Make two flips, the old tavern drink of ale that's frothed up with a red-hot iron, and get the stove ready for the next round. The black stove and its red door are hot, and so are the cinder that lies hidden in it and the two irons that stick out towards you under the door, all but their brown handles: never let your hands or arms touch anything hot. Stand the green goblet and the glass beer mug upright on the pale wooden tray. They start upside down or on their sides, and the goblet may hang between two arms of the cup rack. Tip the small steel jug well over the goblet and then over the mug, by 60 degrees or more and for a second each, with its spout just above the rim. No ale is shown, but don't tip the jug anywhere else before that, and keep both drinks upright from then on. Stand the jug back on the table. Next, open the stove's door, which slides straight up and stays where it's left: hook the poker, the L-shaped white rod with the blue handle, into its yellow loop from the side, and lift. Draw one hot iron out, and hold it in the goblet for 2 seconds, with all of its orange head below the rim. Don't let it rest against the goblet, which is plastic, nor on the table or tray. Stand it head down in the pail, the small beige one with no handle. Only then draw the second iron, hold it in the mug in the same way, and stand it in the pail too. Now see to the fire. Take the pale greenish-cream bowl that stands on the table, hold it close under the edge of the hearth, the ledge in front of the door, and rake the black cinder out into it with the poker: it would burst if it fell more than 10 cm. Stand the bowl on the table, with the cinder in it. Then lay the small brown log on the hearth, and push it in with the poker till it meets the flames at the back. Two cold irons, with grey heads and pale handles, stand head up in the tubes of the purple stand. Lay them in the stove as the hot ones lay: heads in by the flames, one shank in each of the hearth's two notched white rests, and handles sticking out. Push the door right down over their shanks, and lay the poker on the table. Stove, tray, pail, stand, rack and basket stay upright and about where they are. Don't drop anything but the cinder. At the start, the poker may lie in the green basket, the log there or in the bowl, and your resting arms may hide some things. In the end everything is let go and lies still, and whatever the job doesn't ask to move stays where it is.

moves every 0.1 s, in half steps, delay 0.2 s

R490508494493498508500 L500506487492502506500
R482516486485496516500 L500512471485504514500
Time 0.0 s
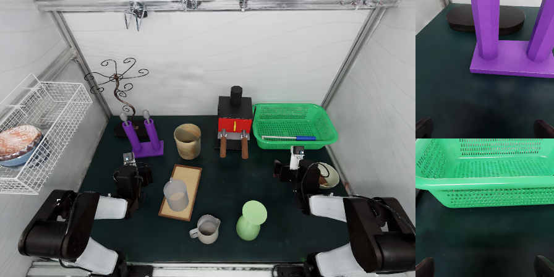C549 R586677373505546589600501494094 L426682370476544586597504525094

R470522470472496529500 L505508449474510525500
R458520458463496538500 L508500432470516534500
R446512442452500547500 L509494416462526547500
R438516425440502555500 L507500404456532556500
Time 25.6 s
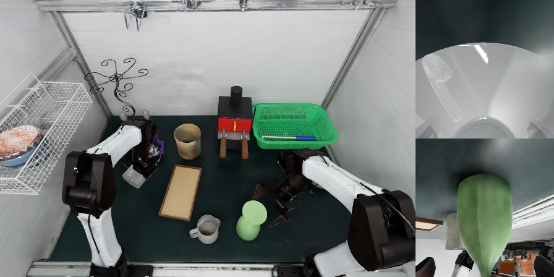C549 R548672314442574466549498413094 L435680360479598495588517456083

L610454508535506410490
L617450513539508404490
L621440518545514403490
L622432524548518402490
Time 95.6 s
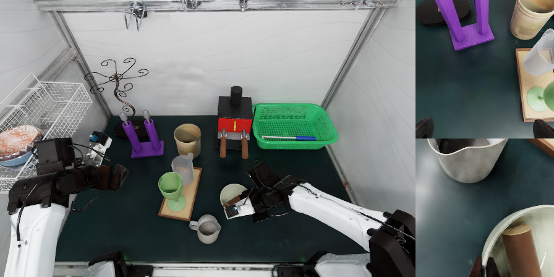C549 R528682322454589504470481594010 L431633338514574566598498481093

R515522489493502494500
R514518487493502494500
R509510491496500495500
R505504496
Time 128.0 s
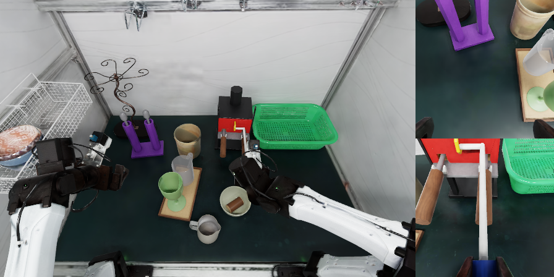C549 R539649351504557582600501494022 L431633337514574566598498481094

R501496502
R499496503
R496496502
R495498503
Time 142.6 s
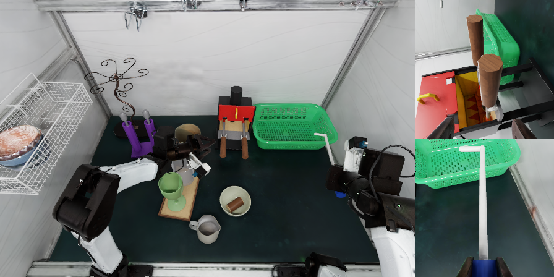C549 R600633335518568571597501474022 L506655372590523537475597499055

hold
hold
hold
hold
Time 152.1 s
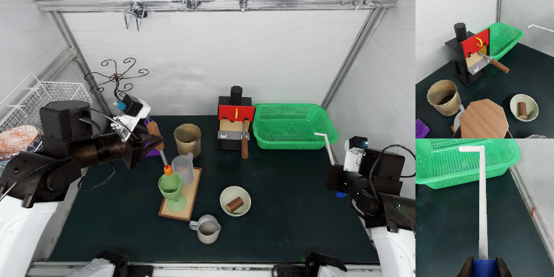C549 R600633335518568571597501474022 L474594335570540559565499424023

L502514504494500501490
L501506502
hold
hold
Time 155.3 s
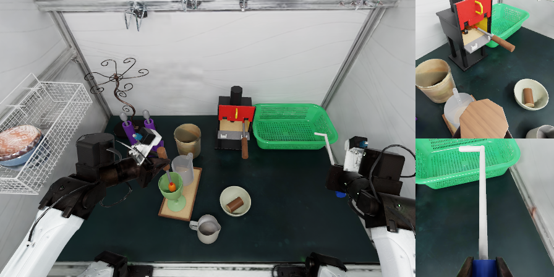C549 R600633335518568571597501474022 L474620337569543558565498424023

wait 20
L498492496496500500490
L499484494494500501490
L499460494494500501490
L498436496
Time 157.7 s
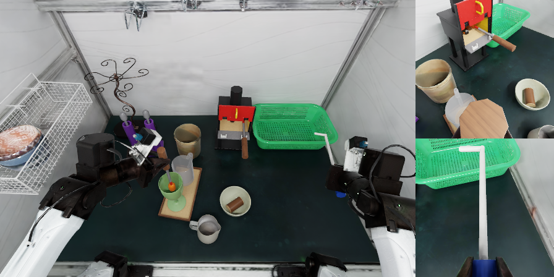C549 R600633335518568571597501474022 L474621336569544558565497424023

L498424496
L499428494
L499438494494500501490
L498444492492500502490
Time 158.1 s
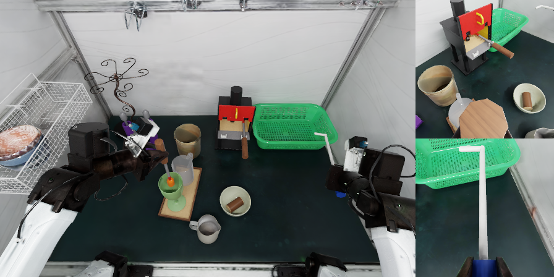C549 R600633335518568571597501474022 L474609337569543559565498424023

L497446495491498500490
L496448495490496498490
L491442509489486490490
L487438524487478482490
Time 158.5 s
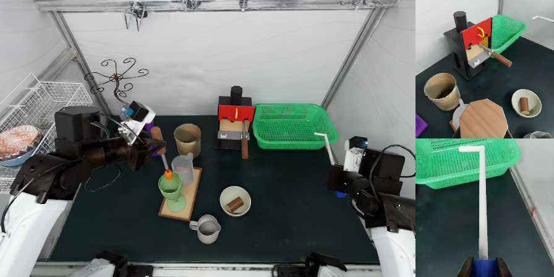C549 R600633335518568571597501474022 L474598337569543559565498424023

L479440550481464469490
L474442572477454460490
L468462604479448457490
L465474627486444456490
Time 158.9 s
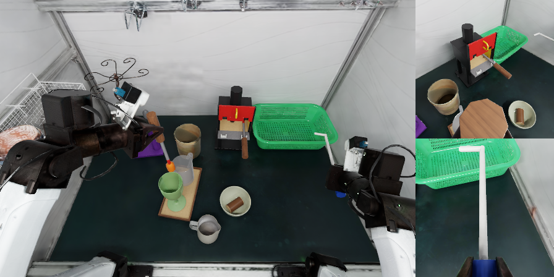C549 R600633335518568571597501474022 L473589343566540564573486433023

L464494643496444460490
L464506652503444463490
L462520658510446464490
L460518658517448465490
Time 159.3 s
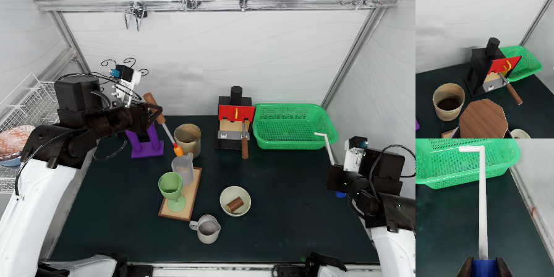C549 R600633335518568571597501474022 L470590362555535576583468455023

L459524652521450466490
L461524647526452466490
L466532625527460469490
L468538606526466475490
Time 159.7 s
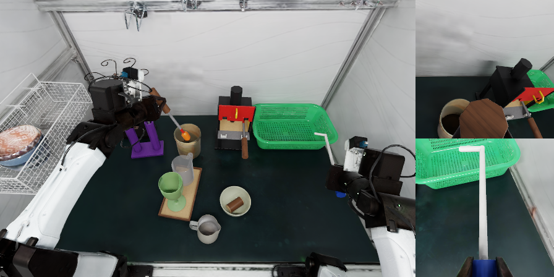C549 R600633335518568571597501474022 L467602385541528587586457473023

L476538571523478483490
L482532546521486488490
L483526526518490491490
L486526518516492492490
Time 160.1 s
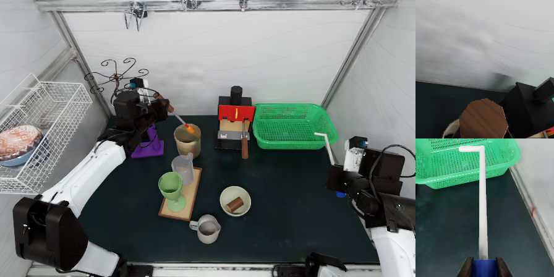C549 R600633335518568571597501474022 L465616397533522592586452481023

L485532516514492493490
L487538515511494495490
L487544515509494496490
L487544515509494496490
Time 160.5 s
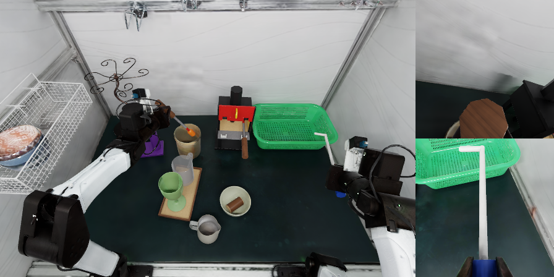C549 R600633335518568571597501474022 L465624397533519593585452480023

L486536513507494497490
L485526511505494497490
L485506511507494497490
L485494511507494497490
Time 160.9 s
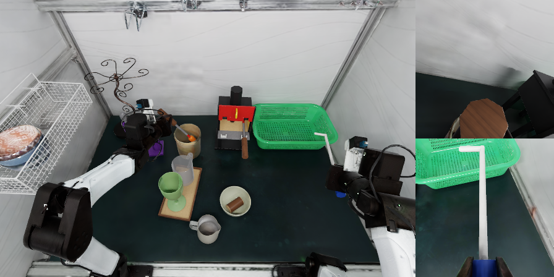C549 R600633335518568571597501474022 L465634397533520592585452480023

L485490511505494496490
L485494511503494496490
L485496511503494496490
L485496511503494496490
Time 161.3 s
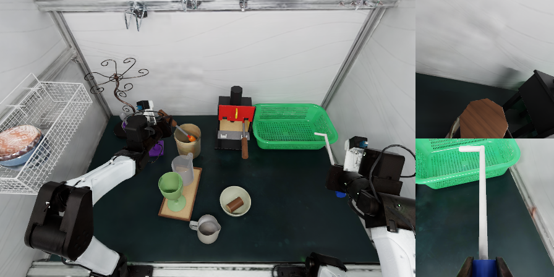C549 R600633335518568571597501474022 L465634397533518593585452479023

L487496510503494496490
L492496506
L497494504
L499494503
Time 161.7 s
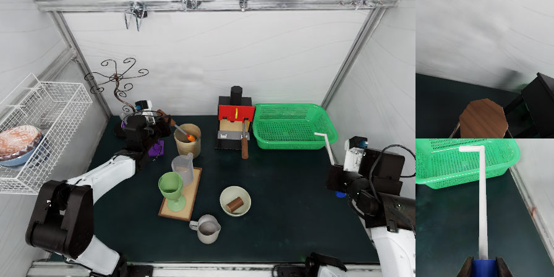C549 R600633335518568571597501474022 L463634399531518594585451481023

L501496502
hold
hold
hold
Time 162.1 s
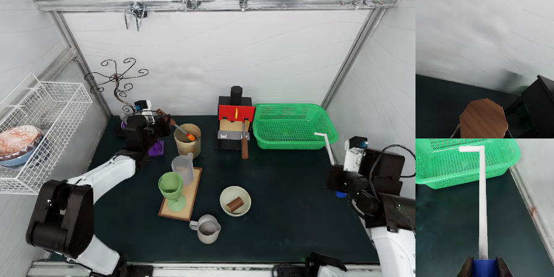C549 R600633335518568571597501474022 L463633399530517594585450482023

L503504501503502501490
L503510501504502500490
L503528501
L502548499
L502566499
L501570497
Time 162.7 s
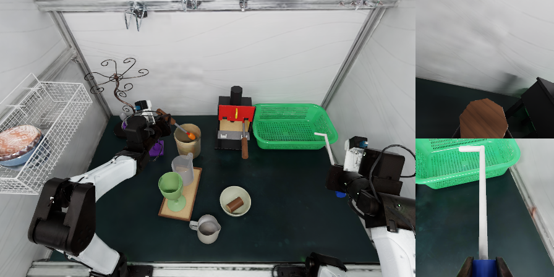C549 R600633335518568571597501474022 L463635400530514594585450480023

L499564498
L498556496502502499490
L498540496500502500490
L500530496
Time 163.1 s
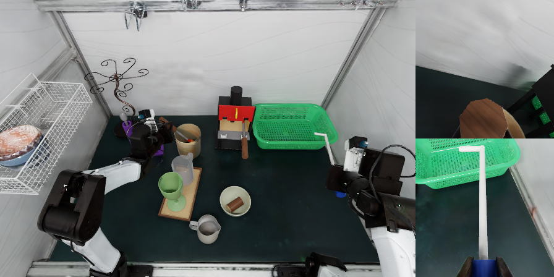C549 R600633335518568571597501474022 L463647400530517594585450482023

L502514495
L502510495
L501512493
L501516493
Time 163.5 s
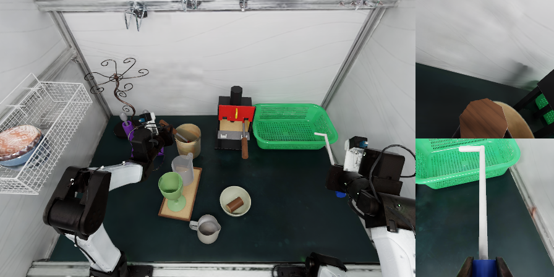C549 R600633335518568571597501474022 L463649401530515594585450481023

L501518493496502500532
L500518491496502500532
L501518493496502500526
L501520493494502501500
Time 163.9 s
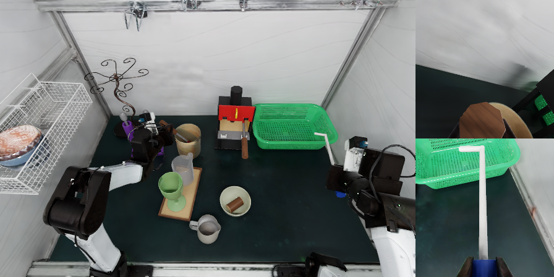C549 R600633335518568571597501474022 L463648400530514594584450481053

L502516495495502503500
L501512497
L501510497
L497510484495502503500
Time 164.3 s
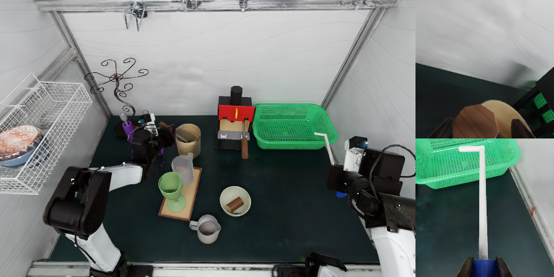C549 R600633335518568571597501474022 L463649400531515594584450480054

L492512469495502503500
L484502443495502503500
L477478424
L479452437507500501500
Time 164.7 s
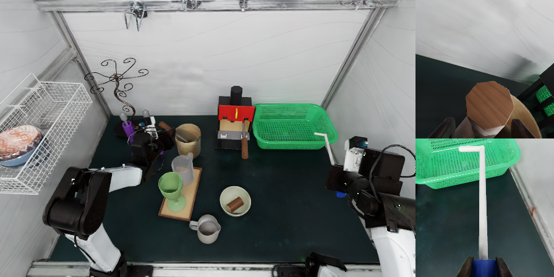C549 R600633335518568571597501474022 L462655396531521593585450483054

L485446459511498499500
L493462481509500500500
L498484490
L499490494
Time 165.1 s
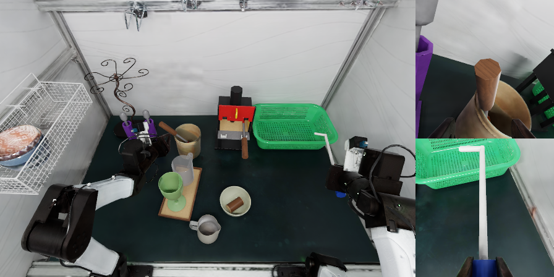C549 R600633335518568571597501474022 L459649387531518593584449482054

L498486496
L499484498
L499484498
L499484498
L499486498
L499490498
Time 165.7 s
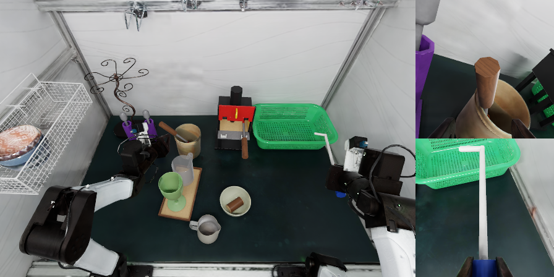C549 R600633335518568571597501474022 L459649387531518593584450481054

hold
hold
hold
hold
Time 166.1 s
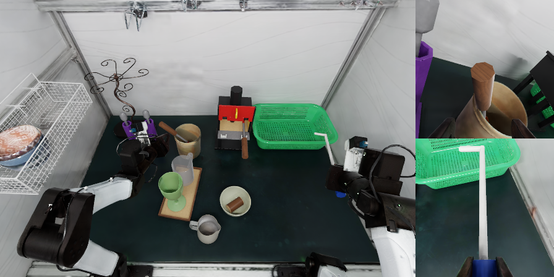C549 R600633335518568571597501474022 L459648387531517594584450481054

hold
L506508495492500502500
L515516489485500505500
L542510476480512509500
L567502468481522516500
L588488471491534528500
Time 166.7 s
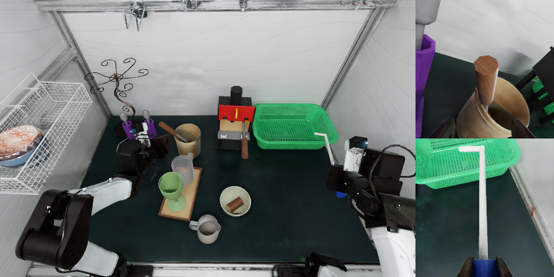C549 R600633335518568571597501474022 L461650384533524591585451482054

L596482479501542539500
L598482487516548552500
L596482492528554560500
L592488494537558564500
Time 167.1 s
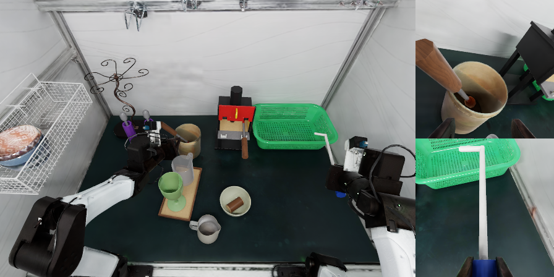C549 R600633335518568571597501474022 L474647381544529585587464467054

L589496495543558568500
L585502493548558568500
L583502489552560568500
L581500488559560567500
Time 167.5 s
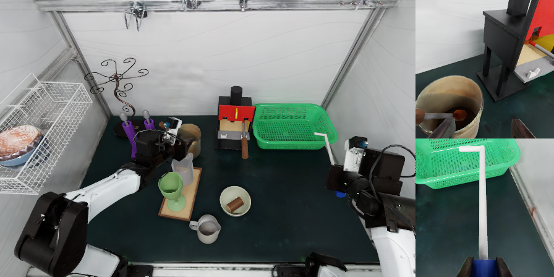C549 R600633335518568571597501474022 L487645378558529576580501439054

L579500489562560566500
L580504486565560562500
L579506485569560560500
L578508483570558558500
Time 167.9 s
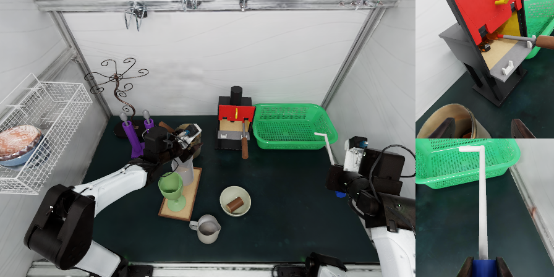C549 R600633335518568571597501474022 L497645376569529566553543427054

L580506482572558554500
L580504482575558551500
L580506482578556547500
L581512479580554542500
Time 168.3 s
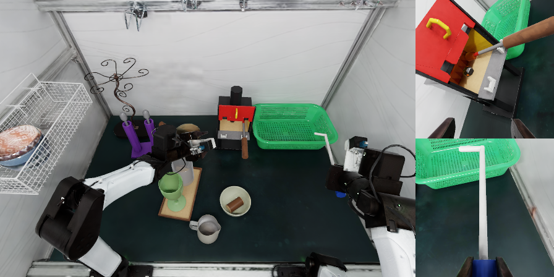C549 R600633335518568571597501474022 L506647373578528555516577438054

L583514478581554539500
L581518479576550530500
L577518481573544523500
L569520487558534515500
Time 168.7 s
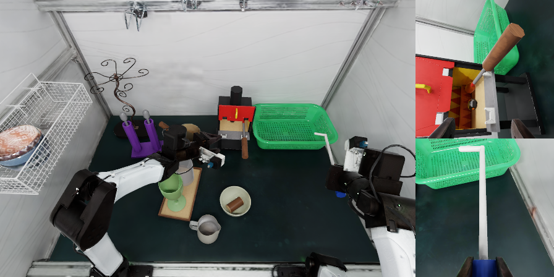C549 R600633335518568571597501474022 L516650370586527544485594471054

L564522494545524512500
L553518499527516505500
L543516502514510502500
L529512504506506499500
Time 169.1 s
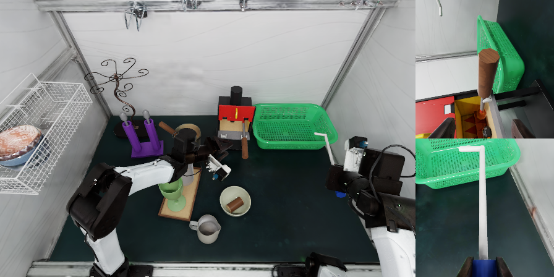C549 R600633335518568571597501474022 L524655369589525537475597497054

L521508503
L517506503
L516506501
L516508501
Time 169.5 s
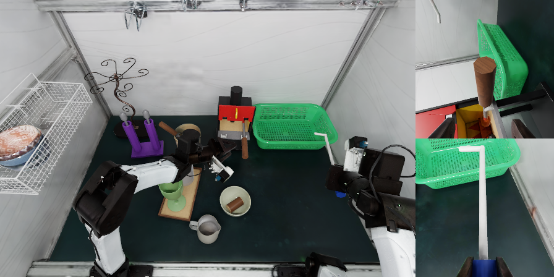C549 R600633335518568571597501474022 L525655369590524537474597500054

L516508501
L513508500
L508506498
hold
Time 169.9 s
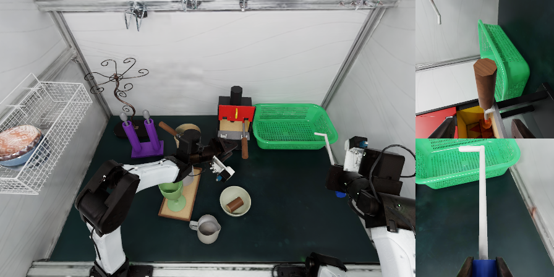C549 R600633335518568571597501474022 L527656370590524536474597501054

hold
hold
hold
hold
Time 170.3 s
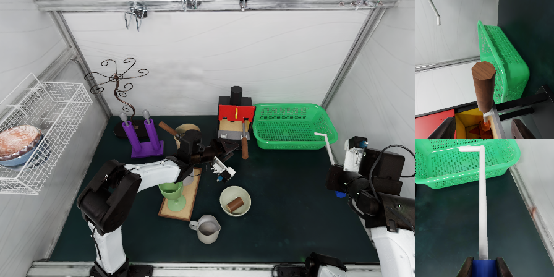C549 R600633335518568571597501474022 L527656370590523536475597501054

hold
L512504507498498501500
L523508516496496502500
L544514523
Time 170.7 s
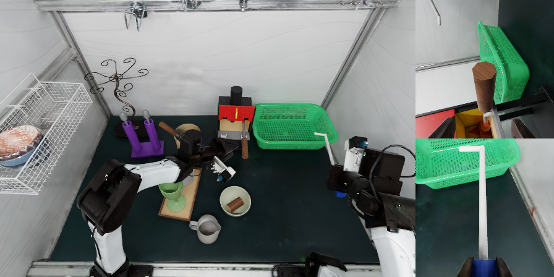C549 R600633335518568571597501474022 L528656370590523536475597500054

L552522526496496502500
L544526523495496504500
L532524520495494504500
L517516516497494504500
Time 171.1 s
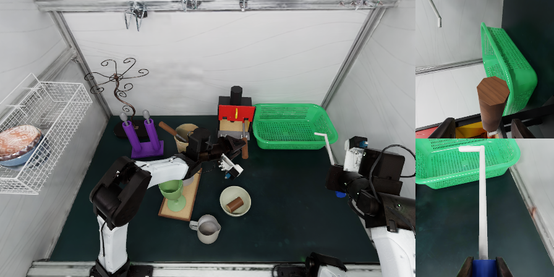C549 R600633335518568571597501474022 L537657372591522534476597501054

L510510513499496503500
L504510509
L501510506
L498510505
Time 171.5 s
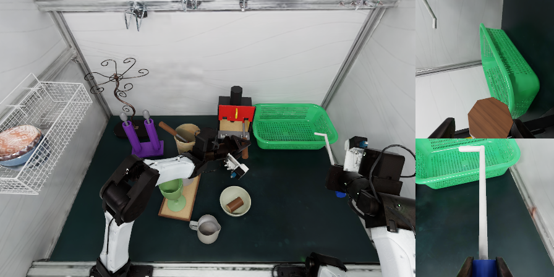C549 R600633335518568571597501474022 L540658374591522534476597501054

L497510504
L495510504
L495510504
L497508504
L498506501
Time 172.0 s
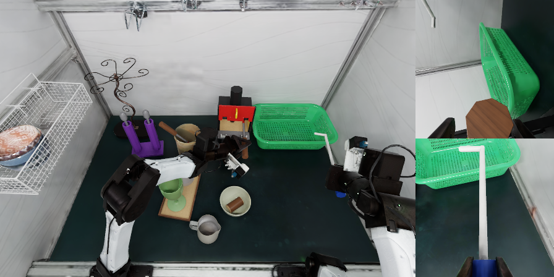C549 R600633335518568571597501474022 L540659374591523535476597500054

hold
hold
L500500500500500500460
L500500500500500500460
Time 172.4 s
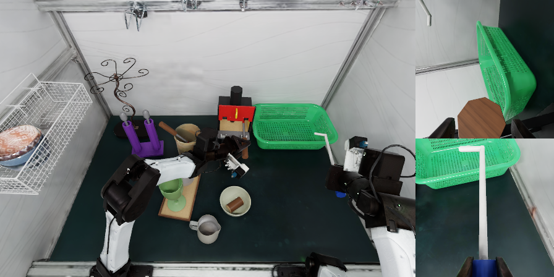C549 R600633335518568571597501474022 L540659375590524536475597499054

L500498500502500499466
L500500500500500500478
L500500500500500500478
L500500500500500500478
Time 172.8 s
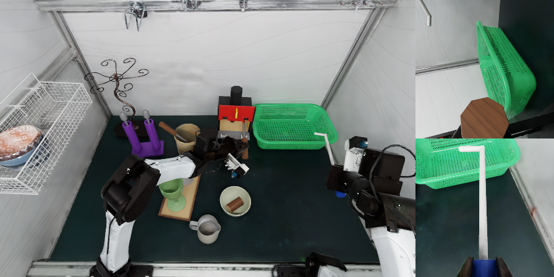C549 R600633335518568571597501474022 L540659375590524536475597499023

L499494498
L497488499498500501490
L497474499
L499462498
L499458498
L496454497504500498490
L496456495
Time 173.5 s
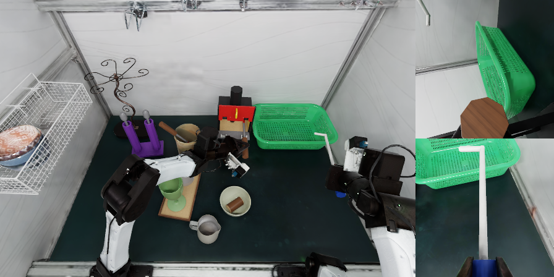C549 R600633335518568571597501474022 L540659375590526535473596497023

L496456495505500496490
L496456495505500496490
L496456495505500496490
L496456495505500496490
L496456495505500496490
L496458497506500495490
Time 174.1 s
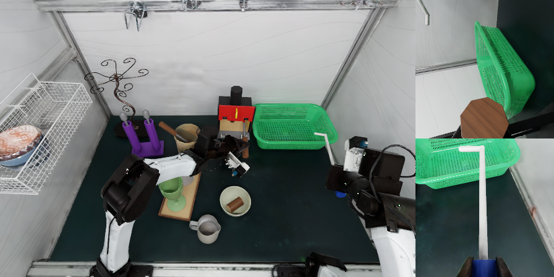C549 R600633335518568571597501474022 L540659375590527535473596497023

L500464500506500495490
L501472502506500495490
L501482502505500496490
L502488504
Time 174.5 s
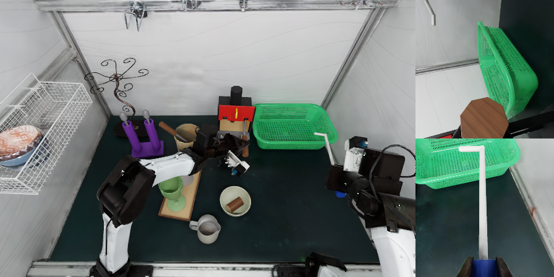C549 R600633335518568571597501474022 L540655374590526535473596497023

L502490504
L501490502
L503492501
L501494502
hold
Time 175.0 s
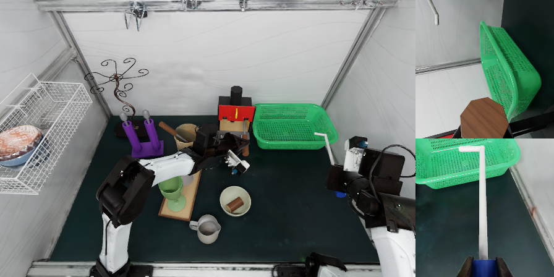C549 R600633335518568571597501474022 L540654374590524536474597498023

hold
hold
hold
hold
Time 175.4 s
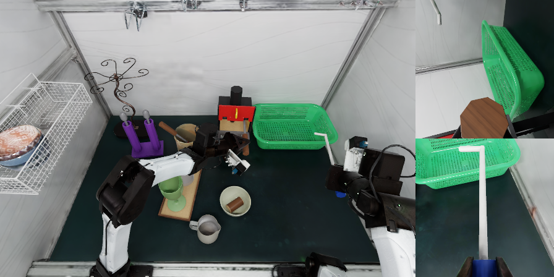C549 R600633335518568571597501474022 L540653375590524536475597499023

L500498491502498499490
L501496484502494499490
L497496461502494499490
L494504441
L491512429
L490514427
L487516426496494502490
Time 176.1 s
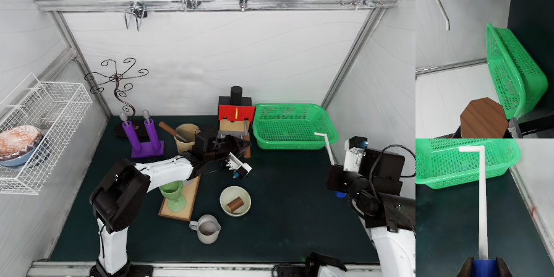C549 R600633335518568571597501474022 L540650365590522537477597501023

L487516426496494502490
L485516421496494502490
L485516417496494502490
L483520413496494502490
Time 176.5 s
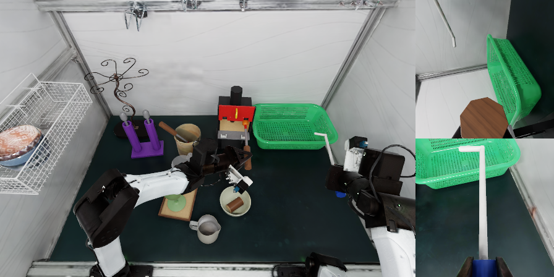C549 R600633335518568571597501474022 L539650353590521537477597500023

L485520412497494504490
L483528426489494505490
L479536441478494506490
L468526460459492502490
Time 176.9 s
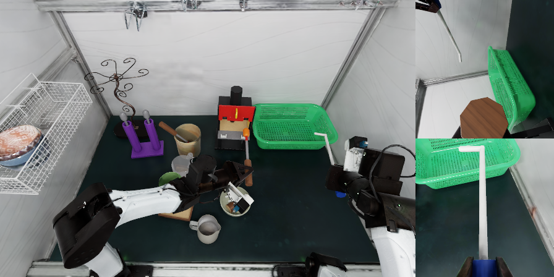C549 R600633335518568571597501474022 L538649337591521536478597500023

L459518469443490501490
L444504480427484495490
L433496490417480493490
L424492503410476492490
